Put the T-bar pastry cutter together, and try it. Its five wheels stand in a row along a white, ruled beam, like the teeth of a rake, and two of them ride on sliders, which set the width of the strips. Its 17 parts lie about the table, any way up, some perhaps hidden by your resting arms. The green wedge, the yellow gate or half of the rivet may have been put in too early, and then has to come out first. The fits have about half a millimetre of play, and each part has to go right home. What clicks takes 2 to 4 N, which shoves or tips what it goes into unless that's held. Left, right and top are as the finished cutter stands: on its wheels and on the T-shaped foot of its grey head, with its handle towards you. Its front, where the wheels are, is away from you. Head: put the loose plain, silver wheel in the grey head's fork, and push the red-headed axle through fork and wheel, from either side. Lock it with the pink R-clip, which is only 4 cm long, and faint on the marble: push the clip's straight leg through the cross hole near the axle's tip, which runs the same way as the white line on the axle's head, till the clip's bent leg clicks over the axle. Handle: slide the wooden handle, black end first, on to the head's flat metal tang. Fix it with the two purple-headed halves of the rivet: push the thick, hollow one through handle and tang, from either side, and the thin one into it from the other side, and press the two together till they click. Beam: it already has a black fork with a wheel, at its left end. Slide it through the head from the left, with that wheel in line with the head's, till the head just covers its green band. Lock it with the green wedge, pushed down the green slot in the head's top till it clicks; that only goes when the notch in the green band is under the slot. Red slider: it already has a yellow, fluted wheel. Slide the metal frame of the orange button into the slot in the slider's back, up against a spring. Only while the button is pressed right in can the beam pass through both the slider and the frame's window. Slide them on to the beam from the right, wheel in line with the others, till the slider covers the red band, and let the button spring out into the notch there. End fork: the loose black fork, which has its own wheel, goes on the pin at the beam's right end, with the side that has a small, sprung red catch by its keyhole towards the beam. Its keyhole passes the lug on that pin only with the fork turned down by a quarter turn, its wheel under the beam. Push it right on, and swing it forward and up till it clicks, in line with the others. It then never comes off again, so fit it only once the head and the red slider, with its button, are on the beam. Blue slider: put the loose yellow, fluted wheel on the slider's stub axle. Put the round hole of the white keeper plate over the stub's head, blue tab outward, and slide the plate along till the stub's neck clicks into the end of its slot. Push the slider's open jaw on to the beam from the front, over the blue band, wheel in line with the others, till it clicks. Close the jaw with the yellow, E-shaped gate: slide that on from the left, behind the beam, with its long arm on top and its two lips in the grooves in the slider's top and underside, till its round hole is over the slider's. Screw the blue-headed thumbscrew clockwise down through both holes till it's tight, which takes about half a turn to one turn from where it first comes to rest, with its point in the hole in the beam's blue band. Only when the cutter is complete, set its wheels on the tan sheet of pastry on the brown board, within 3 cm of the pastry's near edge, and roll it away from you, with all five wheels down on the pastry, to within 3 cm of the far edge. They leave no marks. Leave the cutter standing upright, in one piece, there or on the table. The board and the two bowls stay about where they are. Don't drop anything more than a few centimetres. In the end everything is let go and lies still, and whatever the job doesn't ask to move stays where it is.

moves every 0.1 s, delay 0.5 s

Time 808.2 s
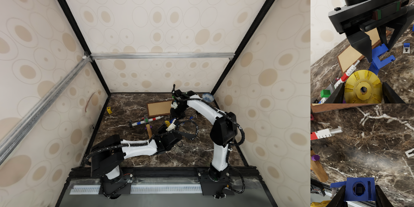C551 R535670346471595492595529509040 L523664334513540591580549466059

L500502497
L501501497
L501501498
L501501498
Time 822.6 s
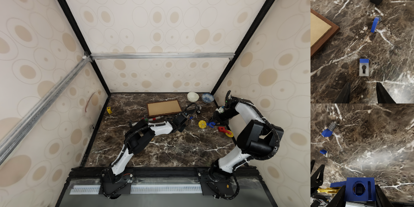C551 R607672340469595505585531458040 L555692350545575549572502431041

L509498503502502498500
L509499503502502498500
L509498502503502498500
L509499502502502498500
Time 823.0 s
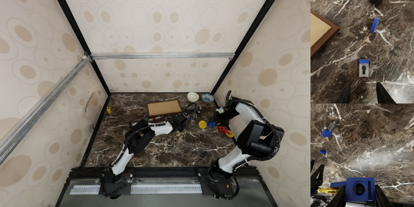C551 R608672339469595506585531458040 L556692350545574549572502431041

L509499502502502498500
L509499502502502498500
L509499502503502498500
L513502509502503499500
L516505514502503499500
L516504515502503499500
L512508511
L509509506
L510509505
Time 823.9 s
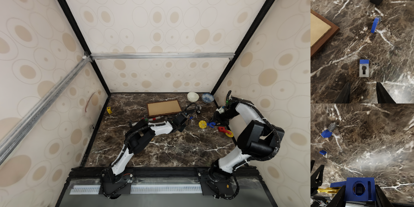C551 R608672340469595506585531458040 L556692350546574549572502430041

L509508504
L509507505
L508504504
L508504504
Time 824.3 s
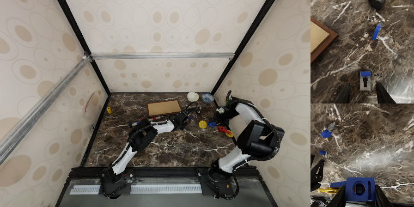C551 R608672340469595506585530458040 L560694355546573550571502430041

L508505504
L507504503
L505504502
L504502501
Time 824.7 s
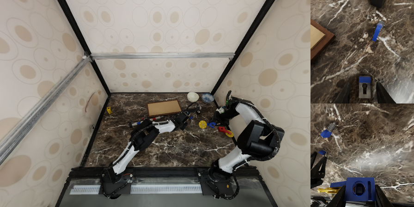C551 R608672340469595506585530458040 L561697356546574549571502430041

L504501501
L504501501
L504501501
L504501501
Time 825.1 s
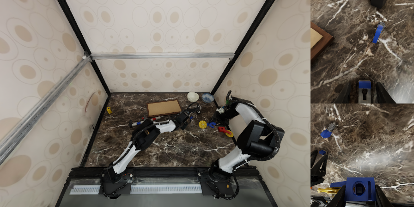C551 R608672340469595506585530458040 L562698357546574549571502430041

L505501501
L504500500
L503500500
L503499500
L503499500
L503499500
L503499500
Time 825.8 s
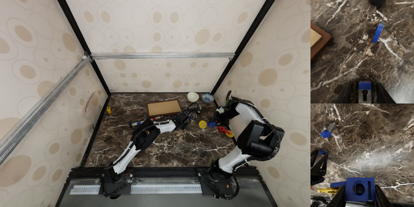C551 R608672340469595506585530458040 L562698357547574549571502429041

L503499500
L503499500
L502499500
L502499500
L502499500
L502499500
L502499500501500499460
L502498500501500499460
L502499500501500499484
L501499500500500499485
L501499500500500499485
hold
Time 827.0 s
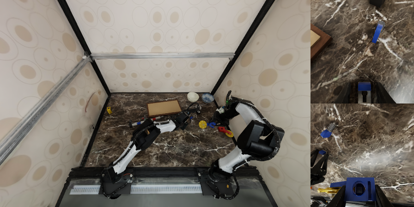C551 R608672340469595506585530458040 L563698357547574549570503429017

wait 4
L501493500
L500486500
L500480500
L500474500
L500469499
L499465499
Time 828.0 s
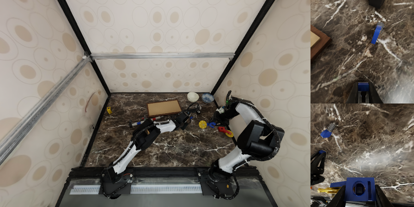C551 R608672340469595506585530458040 L563698357548573549570502429017

L498468499
L499470499
L499473499
L499476499
L499476499
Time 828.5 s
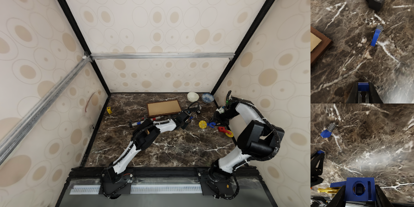C551 R608672340469595506585530458040 L563696357547574548570502429017

L500476500
L500476500
L500475500
L500475500
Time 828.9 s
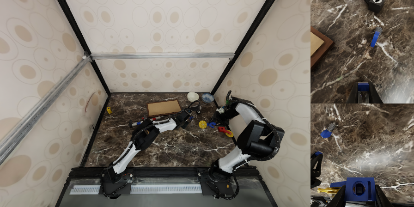C551 R608672340469595506585530458040 L563694357546575548570502429017

L500475500
L500475500
L500475500
L501477500502500498490
L501484500
L500495500
L499504499
L499506498
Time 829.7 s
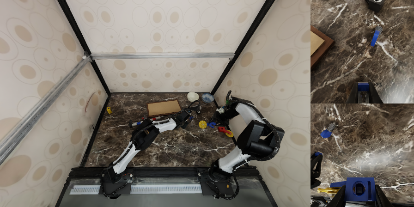C551 R608672340469595506585530458040 L563692357546575548570502429017

L499506499
L499506499
L499505499
L499505499
